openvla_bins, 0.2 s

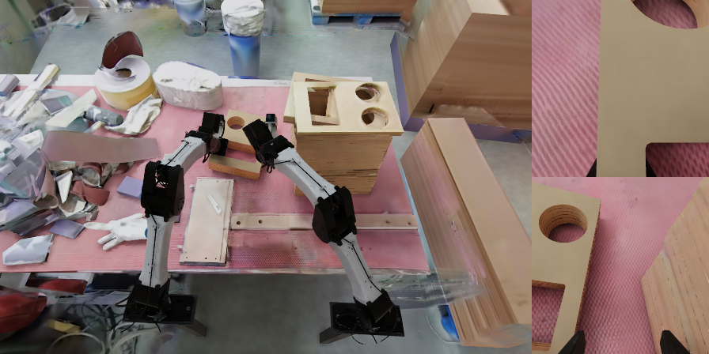R 33 -107 1051, 19 -21 96, 98 3 -19, 56. L -188 -121 1180, 6 -3 100, 97 23 -5, 24. Camera 954, 1 -54 -84

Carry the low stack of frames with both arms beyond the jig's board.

128 128 128 128 128 128 147 125 127 129 128 129 130 0
